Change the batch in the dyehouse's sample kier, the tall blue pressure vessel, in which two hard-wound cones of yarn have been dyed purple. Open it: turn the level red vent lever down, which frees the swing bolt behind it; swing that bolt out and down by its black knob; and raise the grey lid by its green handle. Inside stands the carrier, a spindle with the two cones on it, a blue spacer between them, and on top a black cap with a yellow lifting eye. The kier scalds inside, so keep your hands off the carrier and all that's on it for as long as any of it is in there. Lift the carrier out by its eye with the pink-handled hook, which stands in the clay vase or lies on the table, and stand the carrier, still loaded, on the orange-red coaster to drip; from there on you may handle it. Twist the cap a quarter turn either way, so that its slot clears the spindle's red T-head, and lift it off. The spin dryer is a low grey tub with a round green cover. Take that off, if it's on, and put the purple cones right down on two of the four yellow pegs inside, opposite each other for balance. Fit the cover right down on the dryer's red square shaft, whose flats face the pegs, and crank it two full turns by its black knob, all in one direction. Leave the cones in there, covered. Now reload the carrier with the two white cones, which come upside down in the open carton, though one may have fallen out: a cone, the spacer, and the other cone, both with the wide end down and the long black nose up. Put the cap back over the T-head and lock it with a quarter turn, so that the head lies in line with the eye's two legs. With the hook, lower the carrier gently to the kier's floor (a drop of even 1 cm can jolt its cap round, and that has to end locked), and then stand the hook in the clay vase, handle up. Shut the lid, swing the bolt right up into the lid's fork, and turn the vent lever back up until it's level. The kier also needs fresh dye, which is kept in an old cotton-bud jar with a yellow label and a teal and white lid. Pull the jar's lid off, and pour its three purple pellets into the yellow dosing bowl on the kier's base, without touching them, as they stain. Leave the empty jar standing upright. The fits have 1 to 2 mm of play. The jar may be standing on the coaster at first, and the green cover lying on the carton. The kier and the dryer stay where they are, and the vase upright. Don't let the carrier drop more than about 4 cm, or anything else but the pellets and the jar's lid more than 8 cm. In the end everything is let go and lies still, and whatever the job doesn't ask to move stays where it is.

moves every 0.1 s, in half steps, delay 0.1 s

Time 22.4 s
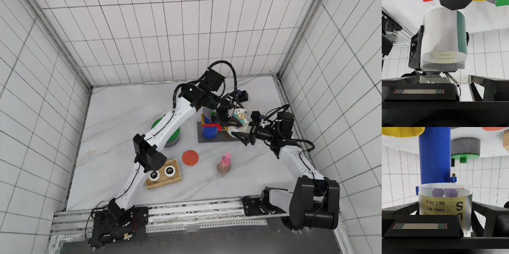C560 R544688359412520543457501410073 L550668355585550486517499599076

L503496500
L503496500
L503496500
L503496500
L503496500
L503496500
L503496500
L503498500
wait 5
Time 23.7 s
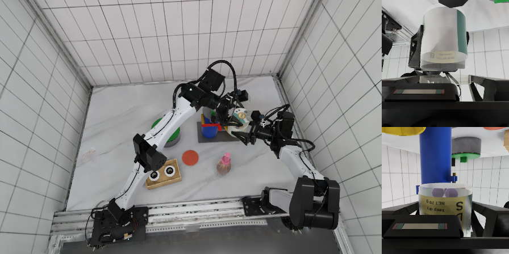C560 R544687359412520543457501410073 L550668356586550486517499599076

hold
hold
hold
hold
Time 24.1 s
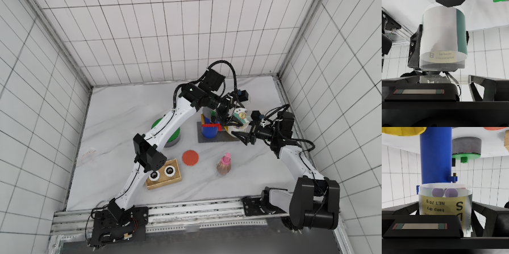C560 R544687359412520543456501410073 L550668356586549486518498598076

hold
R509512492484508501500 L484494504501500499500
R519524485469518502500 L470488509504502496500
R527528462453530504500 L443484513504502496500
R533530442442538506500 L422476520507500496500
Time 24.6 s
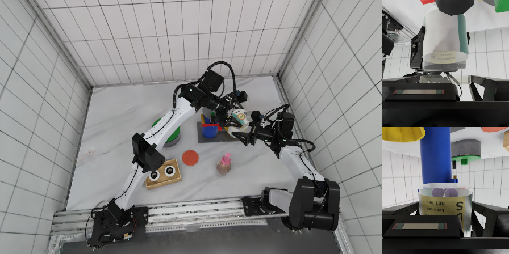C560 R545689359414523545453496412073 L549669356586549484519500598076

R533542440438544508500 L402460500507500496500
R533554448438548510500 L394450477506500497500
R519568479439550512500 L405456451510502496500
R507570504446552513500 L419466439514502492500
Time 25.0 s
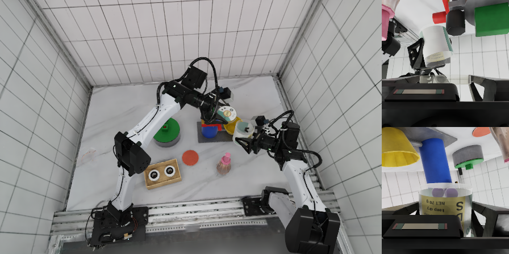C560 R550693351424534555436477426073 L533664355587548486517498599076

R491570531443552516500 L437510435516502493500
R484562546443552516500 L450546443513500493500
R479538570445552518500 L461588440509500497500
R475518580447552518500 L468614436503502500500
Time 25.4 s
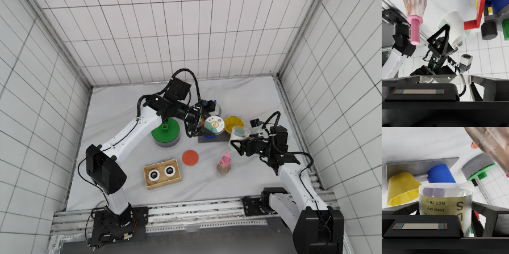C560 R547707350433550555425453453073 L522665342588546487518494598076

R472490580459544515500 L471632433499518504500
R471472570467536515500 L473640435496534504500
R478476546479524512500 L477644436497548506500
R484490524484516510500 L475658432496554507500
